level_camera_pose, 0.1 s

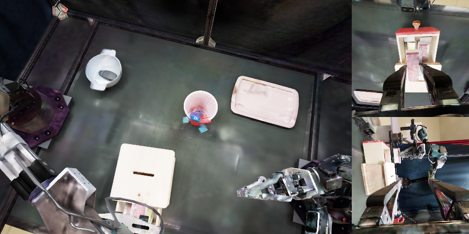R 146 497 3, -97 1 -24, -1 -100 0, 58. L -89 553 -58, 9 100 -1, -99 9 14, 24. Camera 723, 0 94 33, 100 0 0
R536624251403501476499400500058 L478638235509600499401509514024

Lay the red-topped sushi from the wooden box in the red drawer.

R536624251403501476499400501058 L479642232512599498402512514013
